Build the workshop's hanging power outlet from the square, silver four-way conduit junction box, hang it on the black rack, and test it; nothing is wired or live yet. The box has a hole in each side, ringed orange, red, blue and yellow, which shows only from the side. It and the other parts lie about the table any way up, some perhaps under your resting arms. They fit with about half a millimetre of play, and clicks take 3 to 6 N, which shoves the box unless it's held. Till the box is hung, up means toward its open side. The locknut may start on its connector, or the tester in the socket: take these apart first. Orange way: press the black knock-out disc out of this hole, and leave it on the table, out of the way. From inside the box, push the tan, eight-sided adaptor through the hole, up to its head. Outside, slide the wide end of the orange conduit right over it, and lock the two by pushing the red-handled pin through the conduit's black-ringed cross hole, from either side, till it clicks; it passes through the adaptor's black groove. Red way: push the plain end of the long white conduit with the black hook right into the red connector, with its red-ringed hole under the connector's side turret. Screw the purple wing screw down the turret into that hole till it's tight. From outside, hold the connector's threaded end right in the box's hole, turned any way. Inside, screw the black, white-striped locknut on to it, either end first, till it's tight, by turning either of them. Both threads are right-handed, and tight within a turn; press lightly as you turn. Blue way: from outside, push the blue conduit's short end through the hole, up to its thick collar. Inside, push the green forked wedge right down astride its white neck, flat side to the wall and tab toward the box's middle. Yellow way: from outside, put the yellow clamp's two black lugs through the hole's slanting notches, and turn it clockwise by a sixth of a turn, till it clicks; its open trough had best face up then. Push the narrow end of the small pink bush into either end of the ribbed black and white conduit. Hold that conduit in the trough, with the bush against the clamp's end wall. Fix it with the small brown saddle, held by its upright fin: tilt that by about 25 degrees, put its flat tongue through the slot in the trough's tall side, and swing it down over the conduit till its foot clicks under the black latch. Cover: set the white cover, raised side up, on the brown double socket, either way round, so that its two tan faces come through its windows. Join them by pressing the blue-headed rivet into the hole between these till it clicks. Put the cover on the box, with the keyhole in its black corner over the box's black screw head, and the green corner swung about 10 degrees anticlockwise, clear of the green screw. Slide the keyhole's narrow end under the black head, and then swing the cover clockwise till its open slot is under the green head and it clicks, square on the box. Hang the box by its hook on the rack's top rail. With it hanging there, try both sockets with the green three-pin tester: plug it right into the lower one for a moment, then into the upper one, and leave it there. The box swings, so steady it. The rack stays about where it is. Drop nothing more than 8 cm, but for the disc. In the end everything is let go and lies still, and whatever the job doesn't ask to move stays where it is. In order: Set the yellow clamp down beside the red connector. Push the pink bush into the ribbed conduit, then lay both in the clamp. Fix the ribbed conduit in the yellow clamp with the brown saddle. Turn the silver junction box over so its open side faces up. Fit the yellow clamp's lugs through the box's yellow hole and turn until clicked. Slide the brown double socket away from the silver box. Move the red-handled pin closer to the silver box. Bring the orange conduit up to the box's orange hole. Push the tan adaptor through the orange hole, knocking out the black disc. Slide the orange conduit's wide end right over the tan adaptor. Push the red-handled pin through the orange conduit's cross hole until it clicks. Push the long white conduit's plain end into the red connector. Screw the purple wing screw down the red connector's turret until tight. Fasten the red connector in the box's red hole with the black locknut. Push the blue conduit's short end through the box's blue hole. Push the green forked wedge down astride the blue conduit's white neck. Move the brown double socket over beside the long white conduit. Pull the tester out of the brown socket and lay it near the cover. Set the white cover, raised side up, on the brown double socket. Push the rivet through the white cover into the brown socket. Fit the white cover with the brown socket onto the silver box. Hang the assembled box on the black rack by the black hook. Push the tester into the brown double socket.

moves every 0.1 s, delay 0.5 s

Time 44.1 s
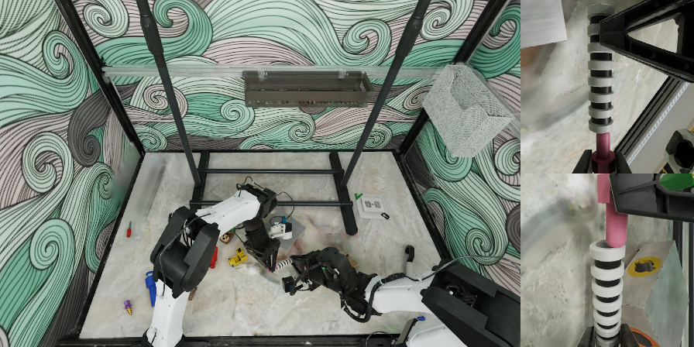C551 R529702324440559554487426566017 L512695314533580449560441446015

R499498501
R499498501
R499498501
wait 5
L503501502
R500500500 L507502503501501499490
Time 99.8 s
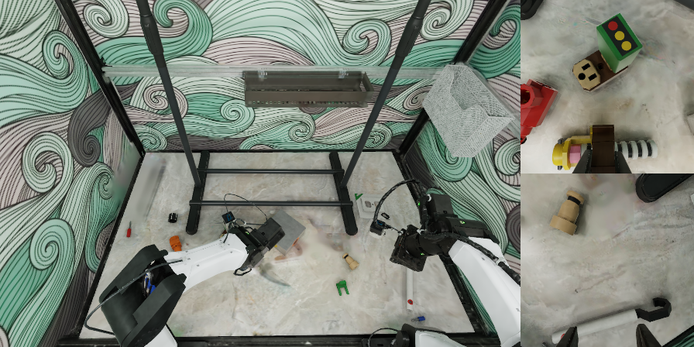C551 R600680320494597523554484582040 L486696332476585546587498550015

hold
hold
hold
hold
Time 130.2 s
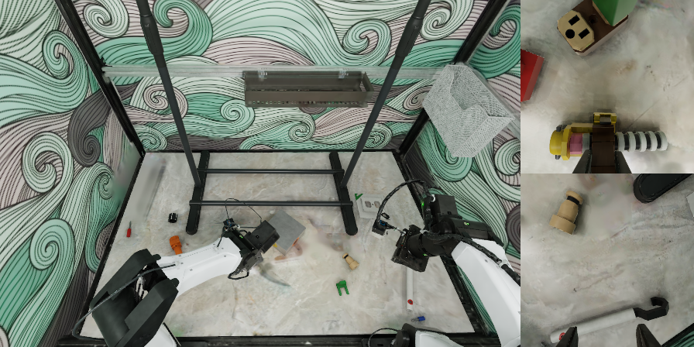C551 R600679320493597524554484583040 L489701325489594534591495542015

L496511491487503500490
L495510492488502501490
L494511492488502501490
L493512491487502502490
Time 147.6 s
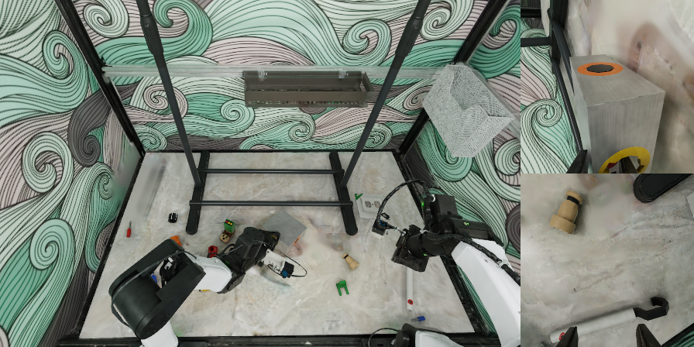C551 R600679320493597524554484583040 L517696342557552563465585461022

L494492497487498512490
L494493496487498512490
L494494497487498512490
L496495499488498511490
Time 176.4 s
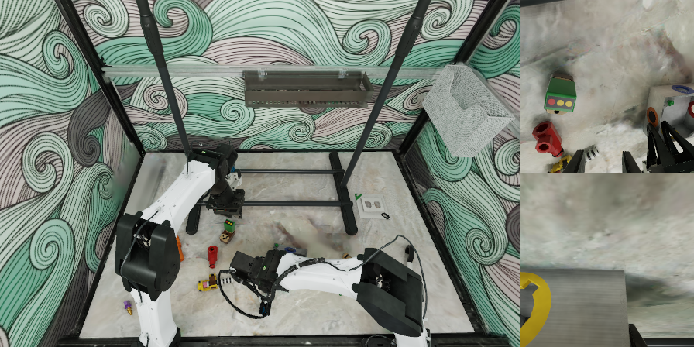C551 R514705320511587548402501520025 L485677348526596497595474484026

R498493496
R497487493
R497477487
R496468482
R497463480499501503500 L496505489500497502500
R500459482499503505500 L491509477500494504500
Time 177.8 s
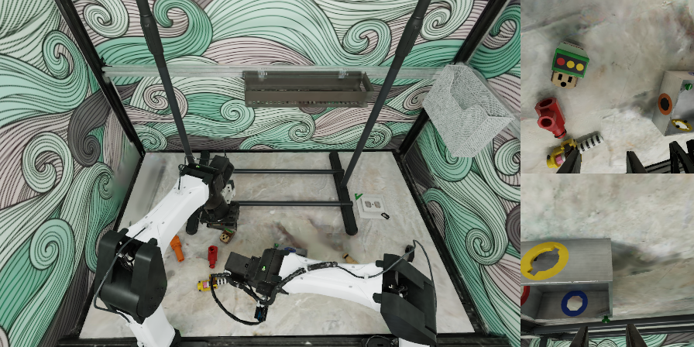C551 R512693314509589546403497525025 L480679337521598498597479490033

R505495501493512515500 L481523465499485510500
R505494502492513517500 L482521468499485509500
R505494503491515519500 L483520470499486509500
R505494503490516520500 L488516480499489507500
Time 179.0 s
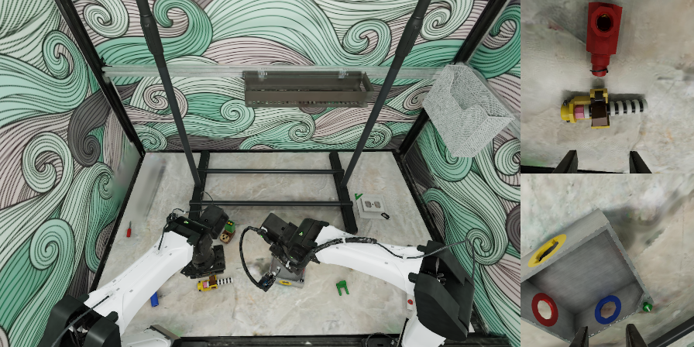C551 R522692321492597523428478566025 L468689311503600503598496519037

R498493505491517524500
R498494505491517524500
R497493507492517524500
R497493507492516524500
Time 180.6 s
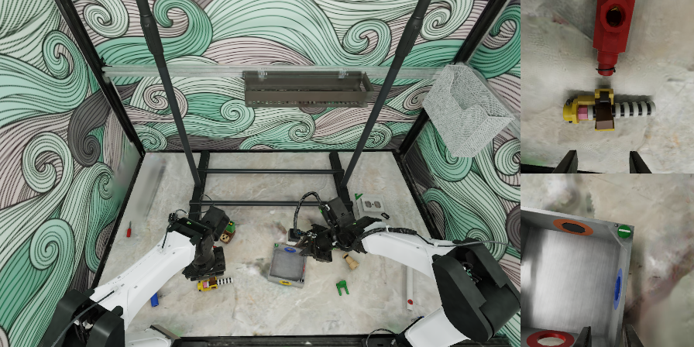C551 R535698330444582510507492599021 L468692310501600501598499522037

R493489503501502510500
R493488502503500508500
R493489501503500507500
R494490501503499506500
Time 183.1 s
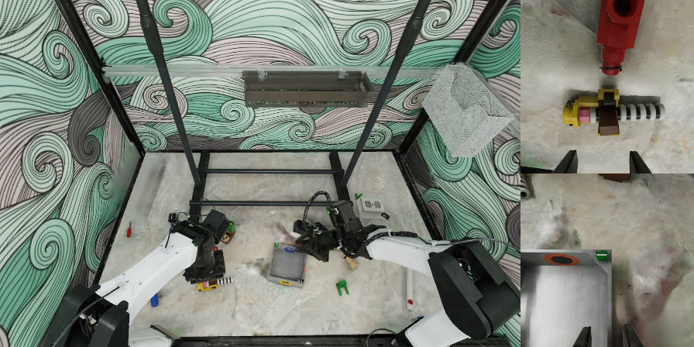C551 R532698332429569514520500598021 L467695308500600498597501522037

R496505506 L502509505503499500500
R497505505 L501508504
R497505504 L502505505
R497506504 L502503505
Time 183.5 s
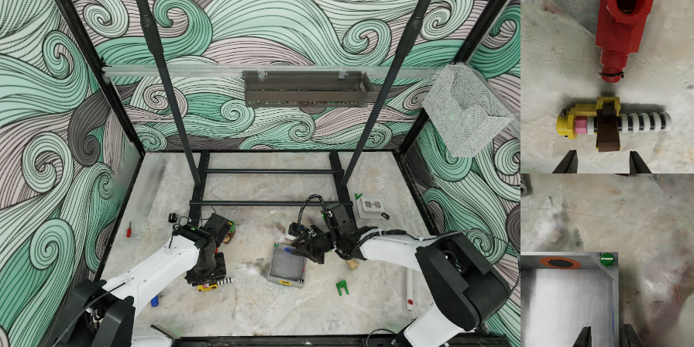C551 R529701332429570513519501598021 L467699308500600499597500523037

R497504504 L501501504
R498501504 L501500503
R499498504501501500479 L501500503
R499498502501501501479 L500500503
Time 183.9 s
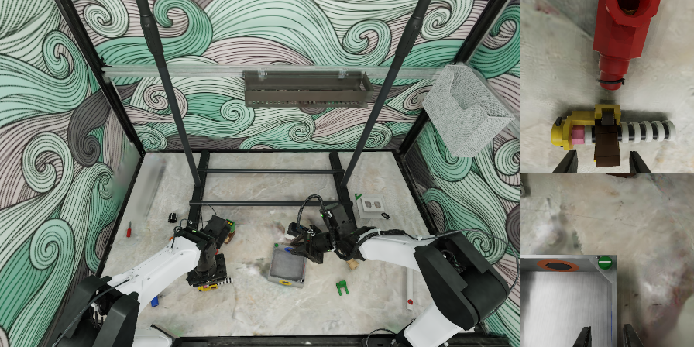C551 R529701332429570513519501598021 L467702308500600499597500524037

R499500500500500501494 L500500502
R499500499
R499500499
R500500499
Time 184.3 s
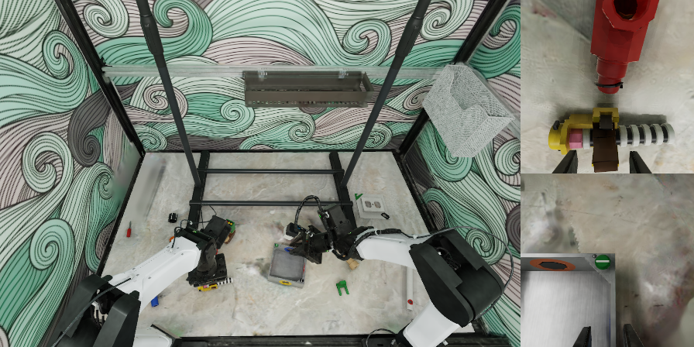C551 R528703333431571514520500598014 L467702309500600500597500524037

L500500500500500500463
L500500500500500500463
L500500500500500500485
L500500500500500500486
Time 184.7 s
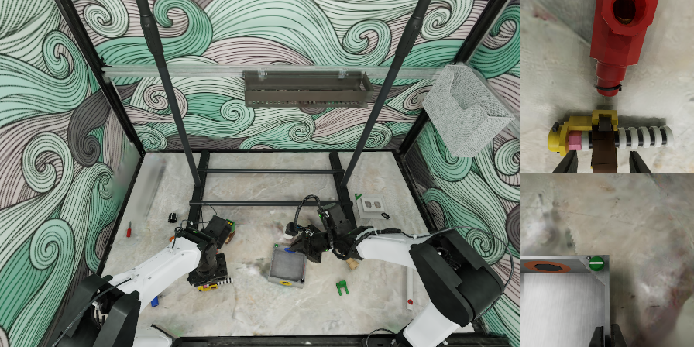C551 R528703334431571515520500598004 L468702309500600501597500524037

L500500500500500500486
hold
hold
hold
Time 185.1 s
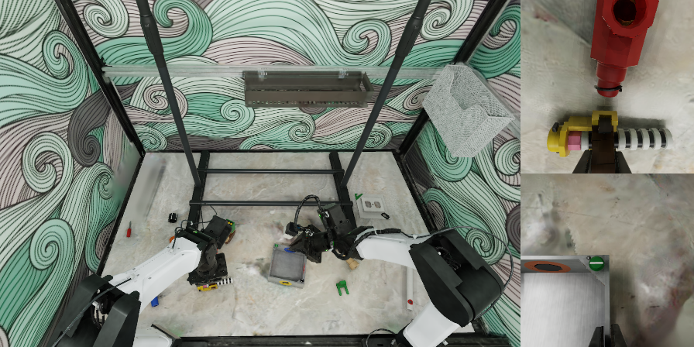C551 R528703334431571515521500598004 L467702310500600501597500524015

hold
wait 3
L500487500
L500475500
L503470499502503498490
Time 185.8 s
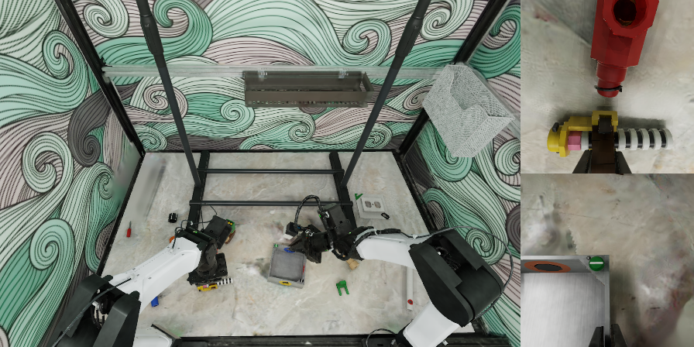C551 R528703334430570515520500598004 L467702309500600501597500524015

L507468500504506496490
L511477496505511494490
L514486494506515493490
L518491494508519491490
L520495493509521489490
L521496495510523488490
L524496498511524487490
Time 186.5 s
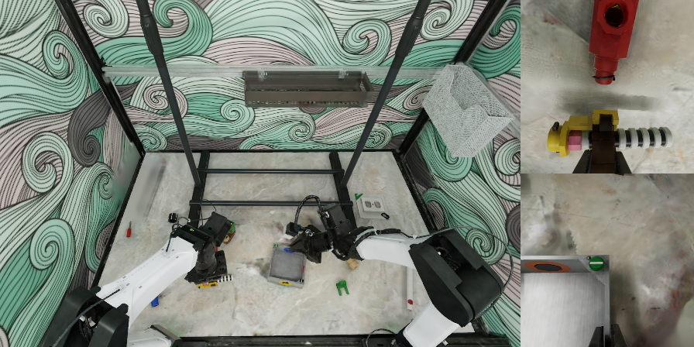C551 R528703334430570514520500598004 L468696309501600504597498522015

L526495500512524487490
L528495500512524486490
L528495500512524486490
L528495500513525485490
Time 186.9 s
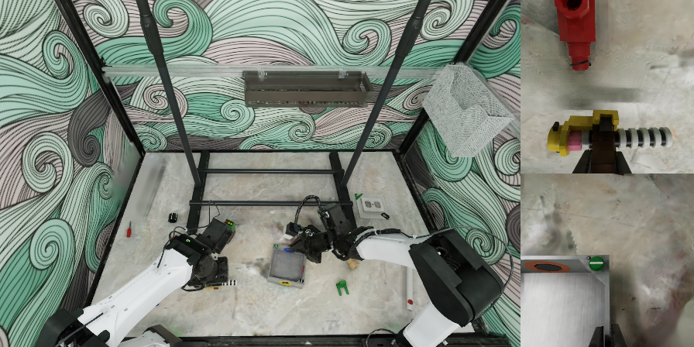C551 R528703334430570514520500598004 L472694306508599510599491506015

L529494500513525485490
L530493500514525485490
L531492501514525484490
L531492501515525484490
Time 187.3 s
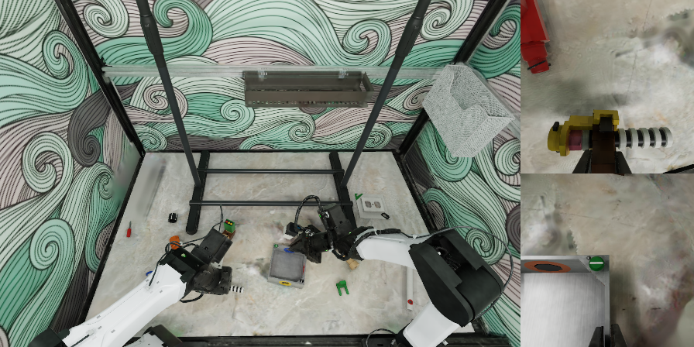C551 R528703333430570514520500598004 L477695304520597516597482484015

L532492501515526484490
L533491500515526483490
L533490500516526483490
L533489500516526482490
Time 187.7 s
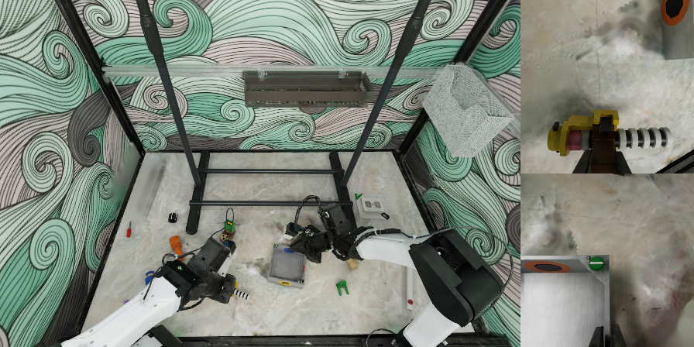C551 R528703333430570514520500598004 L481696302532593518590476464015

L534488500516526482490
L534487500517526482490
L533487500516526482490
L532488499516525483490
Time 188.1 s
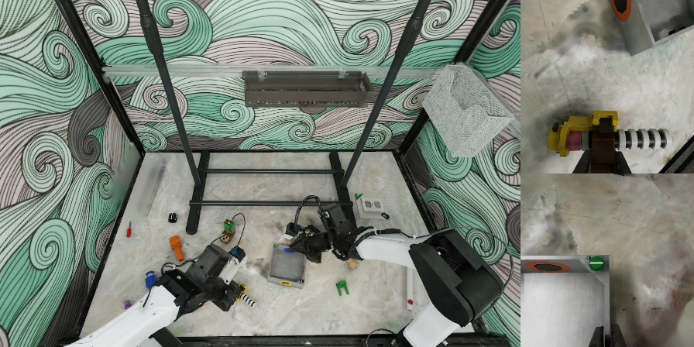C551 R528703333430570514520500598004 L487698300545588518578472444015

L530488500515524483490
L528488499514522484490
L526488498513520485490
L523489498512519486490
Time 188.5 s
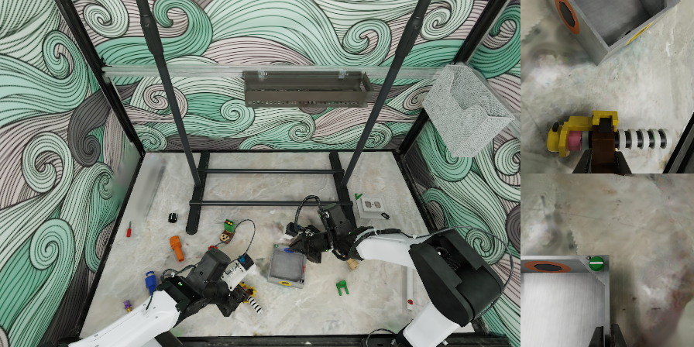C551 R528703333430570514520500598004 L494699298559580515559471425015

L521490497511518487490
L520490497510516487490
L519491496509516488490
L518491496509516488490
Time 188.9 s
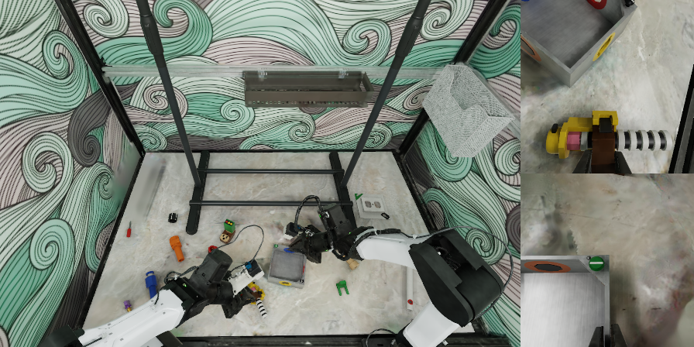C551 R528703333430570514520500598004 L499700297568572510541474413015

L518492495509516488490
L518493494509516488490
L517493494509516488490
L517494493509517489490
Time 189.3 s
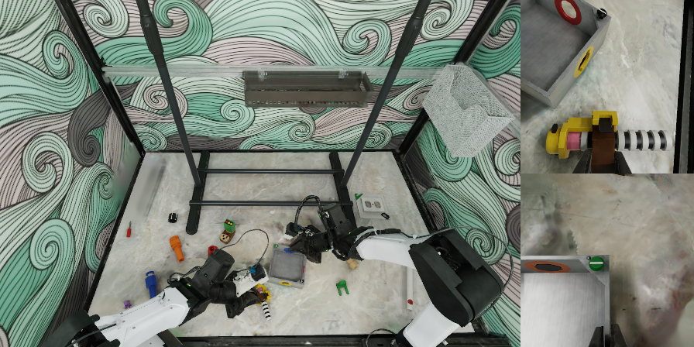C551 R528703333430570514520500598004 L503701296574567506528478407015

L515494493509516489490
L515494493508516490490
L514495493507515490490
L513495493507514490490
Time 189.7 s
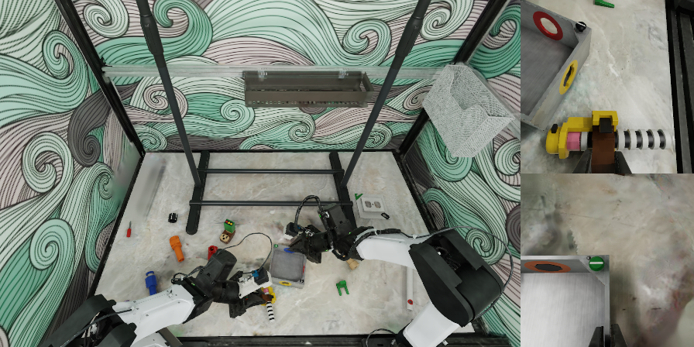C551 R528703333430570514520500598004 L507701296579562501516482403015

L513496493506514491490
L513496493506513492490
L512497493506513492490
L512498494506513492490
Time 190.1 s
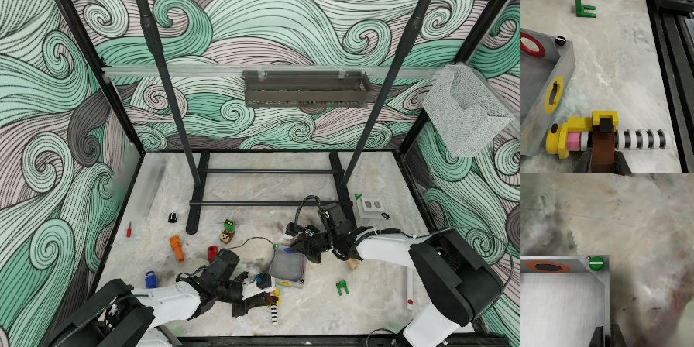C551 R528703333430570514520500598004 L510702295582557496503488401015

L510498498505511493490
L508497502503508495490
L506497505503506496490
L505498507502505497490
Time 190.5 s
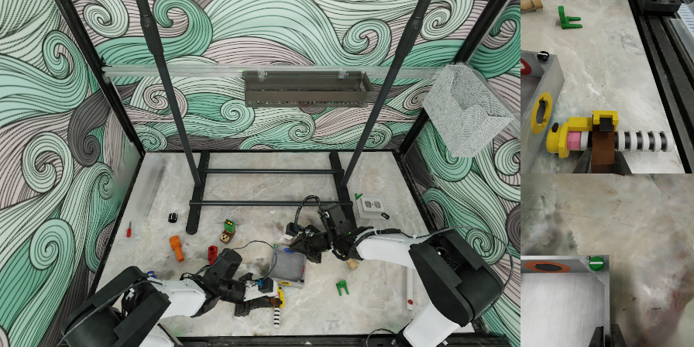C551 R528703333430570514520500598004 L513703294585553490493493401015

L504498508502504497490
L503498506501503498490
L502498505
L501497505
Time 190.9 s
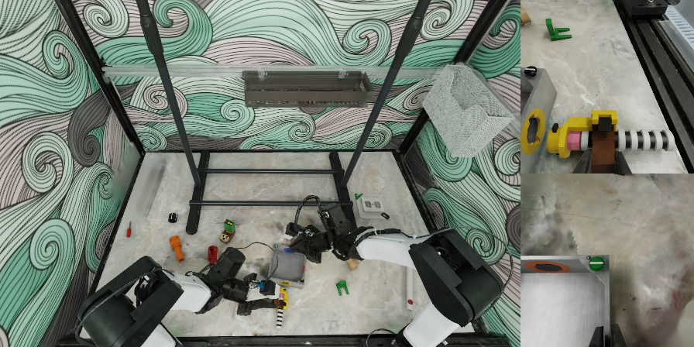C551 R528703333430570514520500598004 L515703293586549485485497401015

L501498505
L501498504
L501498504
L501497504
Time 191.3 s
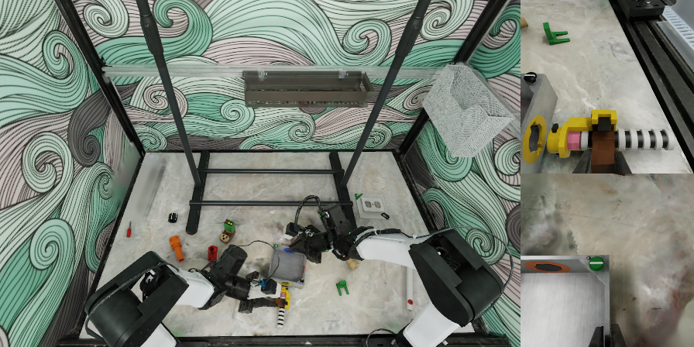C551 R528703333430570514520500598004 L516703294586548483481498402015

L501498503
L502498502
L502497501
L501497500
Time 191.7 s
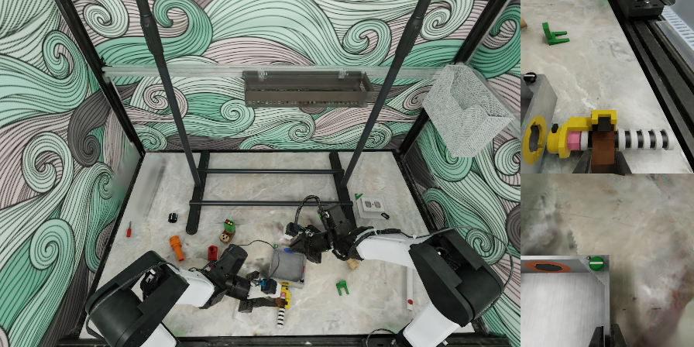C551 R528703333430570514520500598004 L516703294586548482481498402015

L501498500
L501498500
L501498500
L501498500
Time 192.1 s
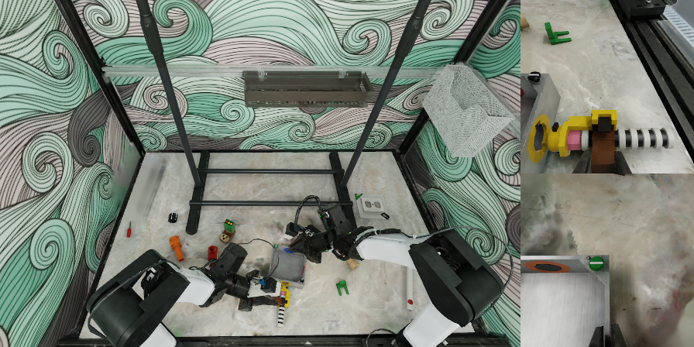C551 R528703333430570514520500598004 L516703295586548482481498402015

L501498500
L501498500
L501498500
L501498500
L501498500
L501498500
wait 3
L500498503
L500496505
L500497505
L500498502
hold
L499501498
L499500498
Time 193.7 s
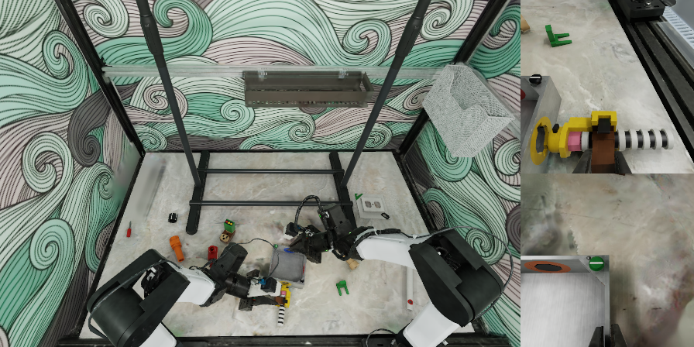C551 R528703333430570514520500598004 L516702295586547482481499402015

L499500498
hold
hold
hold
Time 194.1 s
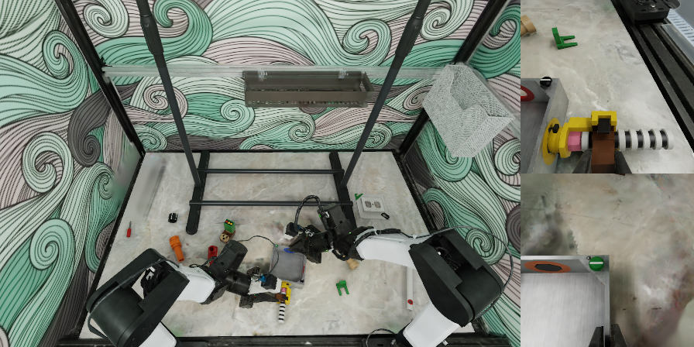C551 R528703333430570514520500598004 L517702297587547483481499402015

hold
hold
hold
L500498501
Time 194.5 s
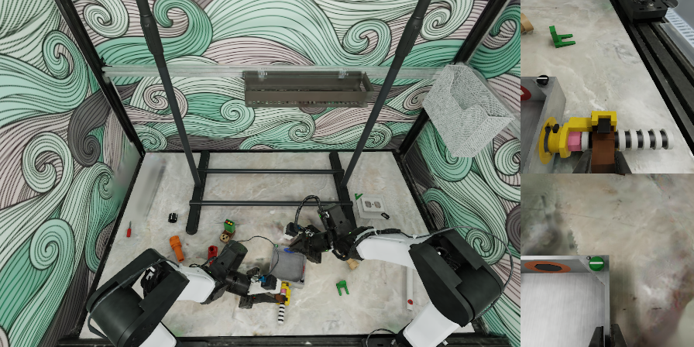C551 R528703333430570514520500598004 L516702296586548482481498402015

L500498501
hold
hold
hold
hold
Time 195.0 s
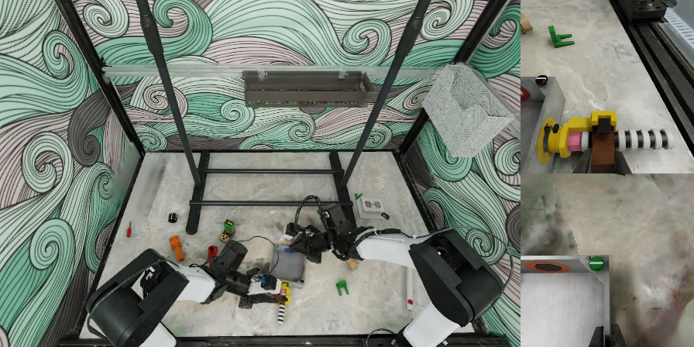C551 R528703333430570514520500598004 L516702296586548482480498402015

L501500499
L502501499
L502501499501500501490
L502501500
R499500499 L502500505502498501490
R499501497499500500497 L502500509503497501490
R499502495498499500497 L502499511504496501490
R500502494497499500497 L503499512505496501490
R500502493497499500497 L504497513506497500490
R500503493497499500497 L506494514507497498490
R499501495 L507493512507498498490
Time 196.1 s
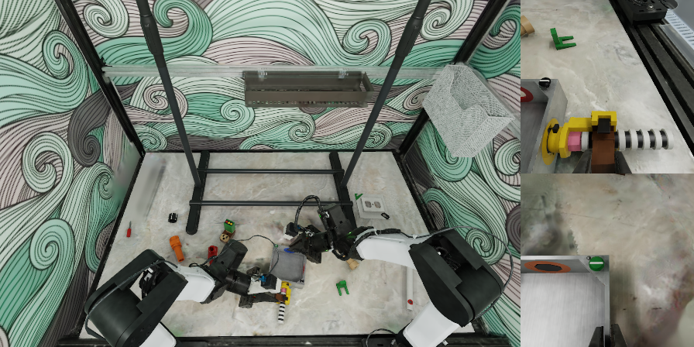C551 R528703333430570514520500598004 L516701297586547482480499402015

R498500495 L508493510507499498490
R498500496 L506496509506498499490
R497500496 L504499508505498501490
R498501496 L501502509504496502490
R499502496 L498506508502495504490
R500503495 L498506508502495504490
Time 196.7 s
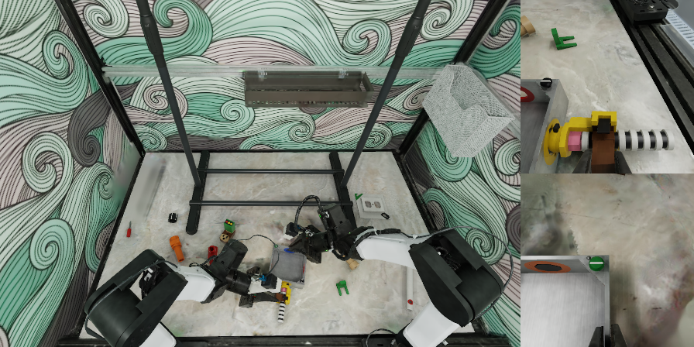C551 R528703333430570514520500598004 L517701297586547482480499402015

R502504495498499499497 L498506507502496503490
R502504495 L500503508503496502490
R502504494 L501500509504497500490
R502503497499499499497 L501500508503497500490
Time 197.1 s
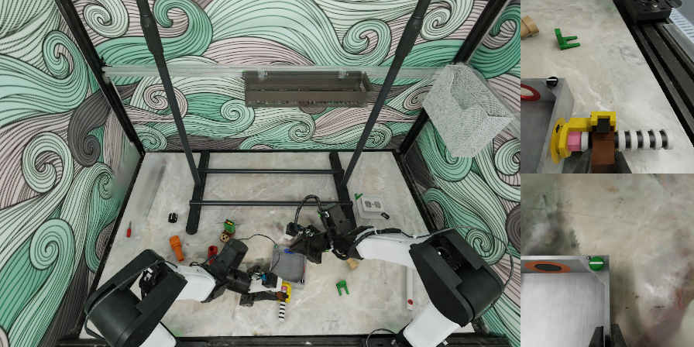C551 R528703333430571513520502598004 L517701298586548484481500402015

R502502499500500500497 L502500508503498500490
R501501500 L502500508502498501490
R501500501501500500497 L502500508502499500490
R500500502 L501501504501500501490
R500500503502500500497 L501502500500500501490
R500499503 L501503496499501501490
R500499504 L500503496
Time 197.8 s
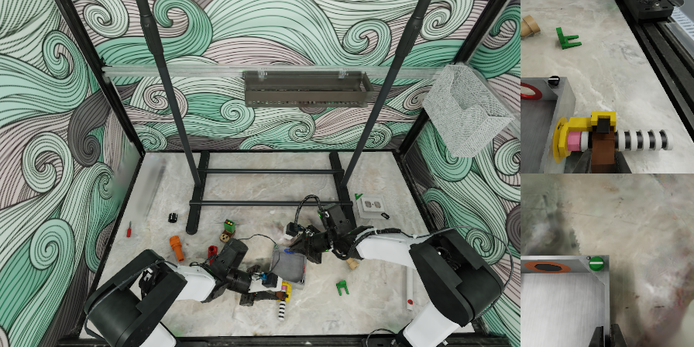C551 R528703333430571513520502598004 L517701298586548484482501402015

R500499504 L500503496
R500499504 L500503496
R500499504 L500503496
R500499504 L500503497
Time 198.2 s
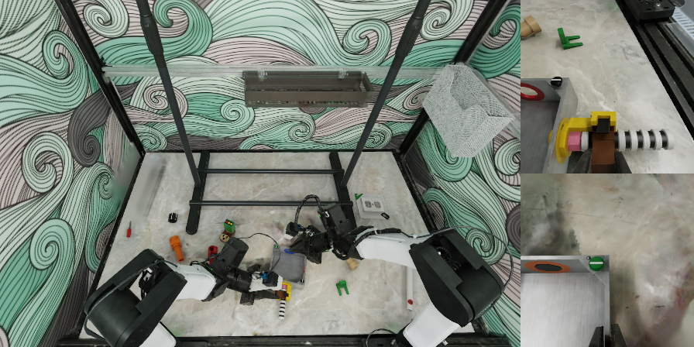C551 R528703333430571513520502598004 L517701299586549484482501402015

R500499504 L500503497
R500499504 L500503497
R500499503 L500503497
R500499503 L500503497
R500499503 L499503498
R500499503 L499503498
R500499504 L499503498
R500499503 L499502499
R500499504 L499502499
R500499504 L499502499
R500499503 L499502499
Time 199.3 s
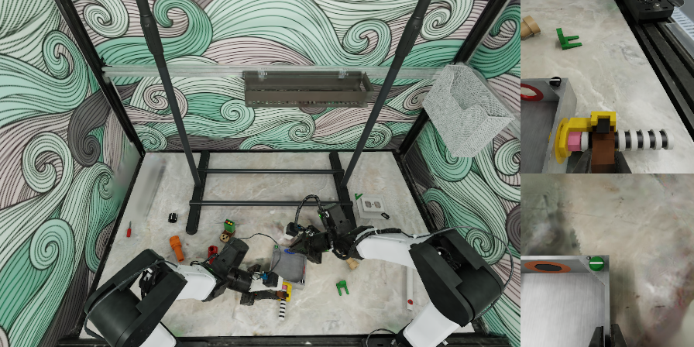C551 R528703333430570513520502598004 L517701298586549484481500402015

R500499503
R500499503
R499499503
R499499503
R499499502
R499499503
R499499503
R499499502
R499499502
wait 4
